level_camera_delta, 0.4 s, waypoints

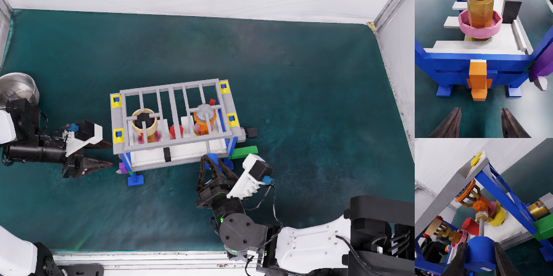R 36 594 238, -30 8 95, 67 73 14, 31. L -205 673 283, 85 51 14, 17 -2 -98, 44. Camera 724, 4 90 44, 100 -5 0

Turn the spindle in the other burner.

R499500500500500500524 L500500500500500500501
